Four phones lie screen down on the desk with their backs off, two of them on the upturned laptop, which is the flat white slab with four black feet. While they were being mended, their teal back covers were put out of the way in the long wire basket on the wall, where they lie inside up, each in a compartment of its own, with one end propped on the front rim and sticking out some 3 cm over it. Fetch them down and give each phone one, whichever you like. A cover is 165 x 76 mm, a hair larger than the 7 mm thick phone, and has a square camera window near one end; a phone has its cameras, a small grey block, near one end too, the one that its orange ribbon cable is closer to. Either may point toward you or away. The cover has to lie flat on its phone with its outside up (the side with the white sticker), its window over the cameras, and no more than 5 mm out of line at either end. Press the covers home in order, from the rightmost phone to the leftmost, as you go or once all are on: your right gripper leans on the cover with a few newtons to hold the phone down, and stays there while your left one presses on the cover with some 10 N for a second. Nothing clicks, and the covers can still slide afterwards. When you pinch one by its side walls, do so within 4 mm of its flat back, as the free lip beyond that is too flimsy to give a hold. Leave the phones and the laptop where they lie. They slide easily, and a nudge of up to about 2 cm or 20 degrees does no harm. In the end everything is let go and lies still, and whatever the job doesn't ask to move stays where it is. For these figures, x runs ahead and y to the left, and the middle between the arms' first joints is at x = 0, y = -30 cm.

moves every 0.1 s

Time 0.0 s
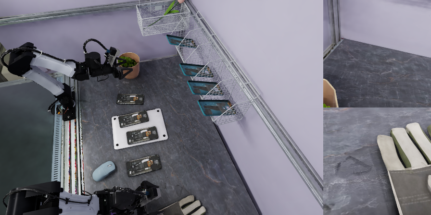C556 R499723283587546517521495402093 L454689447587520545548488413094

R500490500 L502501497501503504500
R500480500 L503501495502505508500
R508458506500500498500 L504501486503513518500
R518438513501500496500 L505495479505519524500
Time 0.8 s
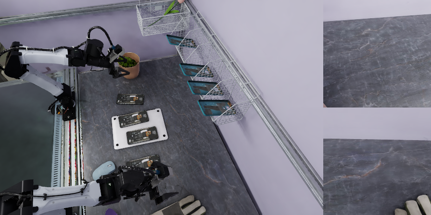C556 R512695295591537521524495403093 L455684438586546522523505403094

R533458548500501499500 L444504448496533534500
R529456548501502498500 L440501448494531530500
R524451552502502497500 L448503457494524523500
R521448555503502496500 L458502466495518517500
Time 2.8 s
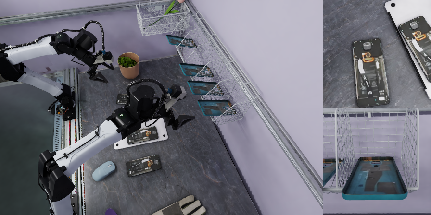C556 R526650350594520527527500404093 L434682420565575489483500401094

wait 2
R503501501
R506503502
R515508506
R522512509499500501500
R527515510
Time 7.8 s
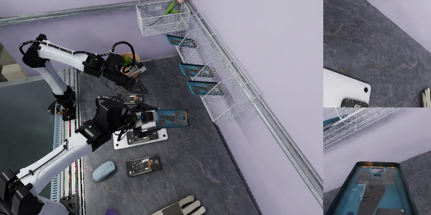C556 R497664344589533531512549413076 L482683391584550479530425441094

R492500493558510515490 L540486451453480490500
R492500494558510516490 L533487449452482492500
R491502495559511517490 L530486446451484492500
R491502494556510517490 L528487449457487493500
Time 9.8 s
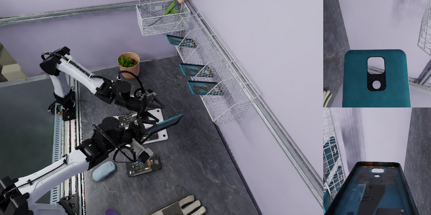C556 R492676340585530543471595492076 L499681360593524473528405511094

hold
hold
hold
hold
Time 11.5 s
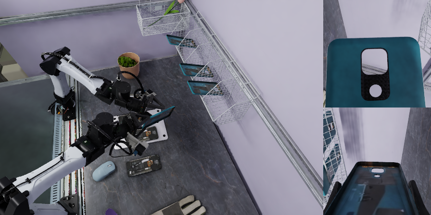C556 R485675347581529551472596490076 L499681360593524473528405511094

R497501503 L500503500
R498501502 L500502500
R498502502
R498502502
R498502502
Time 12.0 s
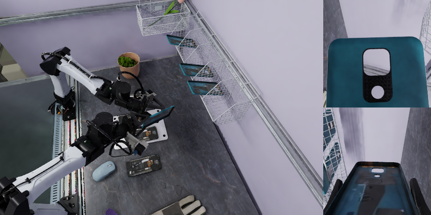C556 R485675348581529551472596490076 L499682360593524473528405511094

R498502502
hold
hold
R501502499
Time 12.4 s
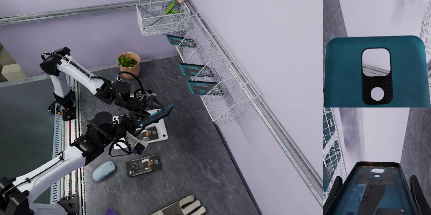C556 R484675348581529551473596489076 L499682360593524473528405511094

R501502499
hold
hold
hold
L500501500500500500468
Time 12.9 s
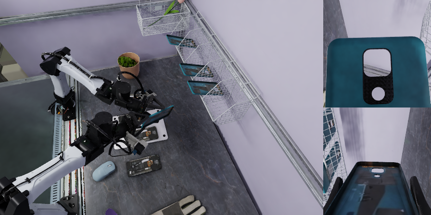C556 R484675348581529551473596490076 L499682360593524473528405511094

L500501500500500500468
L500501500500500500484
L500501500500500500486
L500501500500500500486
L500501500500500500486
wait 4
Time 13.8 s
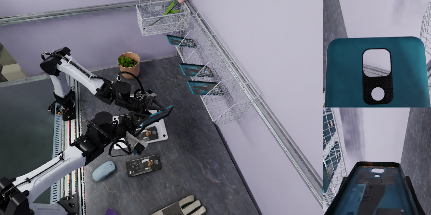C556 R484675348581529551473596489076 L499682360593524473528405511077

R500501500500500501518
R500501500501500501518
R500501500500500501513
L500496500
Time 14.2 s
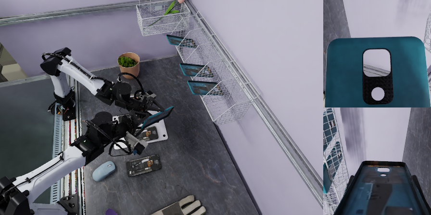C556 R484675348581528551473596491092 L499683360593525473529405511077

R500502500 L500494500
R500502500 L500494500
R493500496 L499494502
R485497492 L498494503
R480488489495499496500 L490495514503500499490
R477478487492499492500 L483496525507501499490
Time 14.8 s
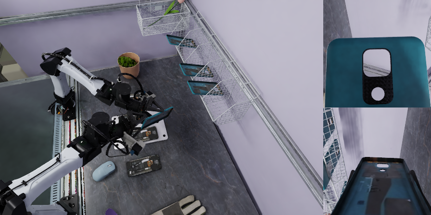C556 R480674348580530552472595488092 L498685361593526473530405510077

R497467501482499482500 L474501540520503501490
R519455513475500472500 L471506551532505502490
R538453526467500466500 L467512555542509504490
R545459534461500463500 L464517552548513506490
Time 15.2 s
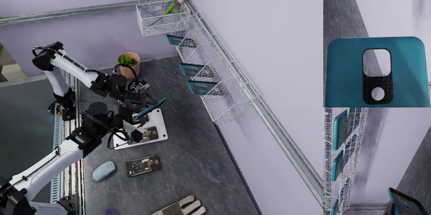C556 R485663354585521548496594467092 L489689378591536481533407482076

R550465535456502462500 L456524550553518509490
R553465534453504460500 L450530550555522511490
R553466530453506461500 L444534548554526514490
R551470527453508462500 L441535544552528515490
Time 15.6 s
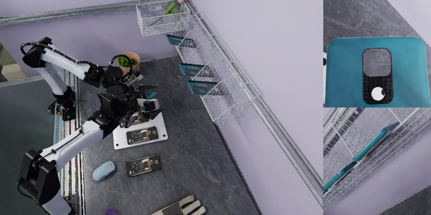C556 R500657366590510542522572434092 L477696393585552489536429440076

R548477523453510465500 L437535538550532517490
R546483522452512467500 L433536535547534518490
R539488516457512472500 L431537532543536519490
R533490511463512476500 L430538529540537519490
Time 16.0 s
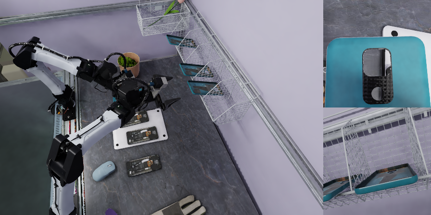C556 R516654377595496532532522408092 L456708408570571497521475405076

R521491504474509483500 L444541523531533517490
R512490499484506489500 L459543518523528514490
R505490497491504493500 L478535511513519509490
R503490497496502495500 L491527506506513504490
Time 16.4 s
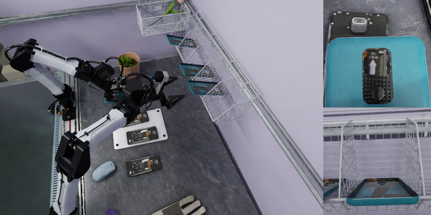C556 R519653378596492528528502404092 L443722415557582499500499400076

R503492498499502497500 L500512501502508500490
R503494499 L504502500500505497490
R503495499 L504496498500504497490
R503497499 L502496498499503498490
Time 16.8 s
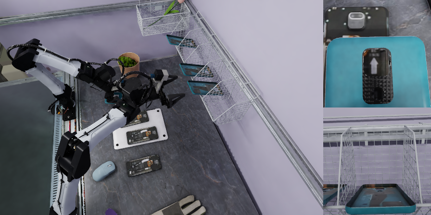C556 R520651377596490527527501404092 L444724416558582499496501400076

R503501500 L500498498
R502503500 L500498498
R501502501 L500498499
L500498499
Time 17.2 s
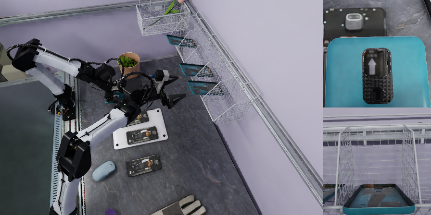C556 R520652377596490527527501404092 L444724415558582497494500400076

hold
hold
hold
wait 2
R503502501 L503500502
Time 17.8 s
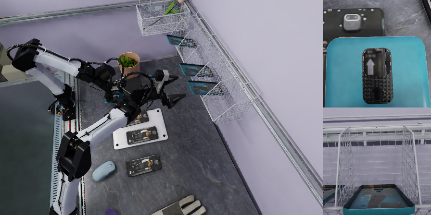C556 R520651377596490527527501404092 L444724415558581496494500400076

R507503501499499500500 L506500503
R517507503498499500500 L516504507500500499490
R527511505497500501500 L526507510
R530514507496499501500 L534507513500500497490
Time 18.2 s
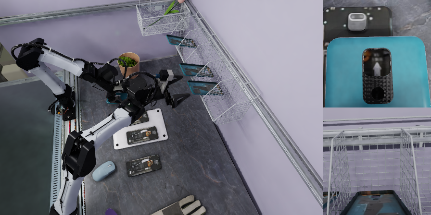C556 R525651377596488525525502403092 L445726417556583496495499400076

R528518508495499502500 L537503513500500495490
R518517508494498502500 L533501510500500494490
R511513508495497502500 L528502508500501495490
R504509507496497502500 L519504504500501496490
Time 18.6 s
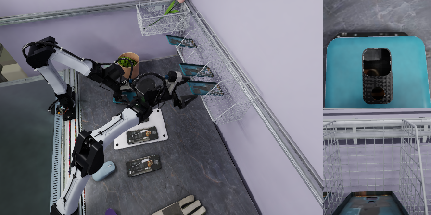C556 R533655378596489524525500403092 L454729420558582496495499400076

R502505505497497501500 L513506502500501497490
R501504504498498501500 L510505501
R501506503497498501500 L508505501
R501506503498498501500 L505504500
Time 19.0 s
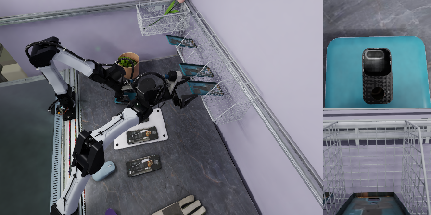C556 R533655379596489525525500403092 L456730421559580496495499400076

R501506503497498502500 L504504500
R501506502498499502500 L503504500
R501505501 L502504500
R500502501 L502505500
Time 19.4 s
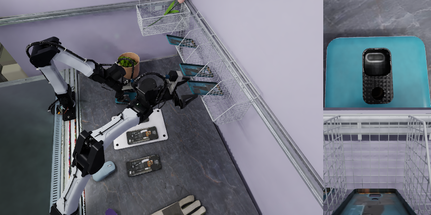C556 R533656380596491527527498404092 L456730421560580496494499400076

L501504500
L501503500
hold
hold
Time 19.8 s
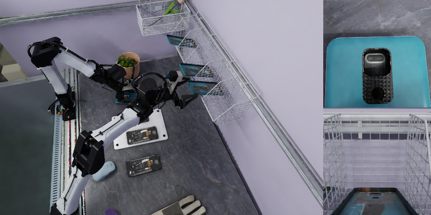C556 R533657380596491527527498404092 L457731421560580496494499400076

hold
hold
hold
R500500500500500500469 L500500500500500500517
R500500500500500500469 L500500500500500500517
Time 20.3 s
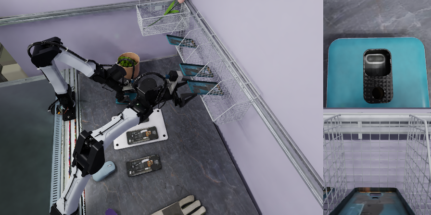C556 R533656380596491527527498404076 L457731421560580496494499400086

R500500500500500500485 L500500500500500500513
R500500500500500500487
R500500500500500500487
R500500500500500500487
R499499499 L499499500
R499498499 L499497500
R491491497 L499485500
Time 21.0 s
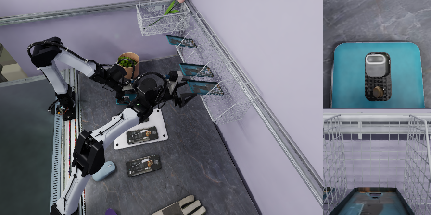C556 R533656380596491527527498404075 L457731421560580496494499400092

R484483495 L499472500
R466474490 L505456497498497498500
R450464484 L512444495496494495500
R428455480 L523447485488486492500
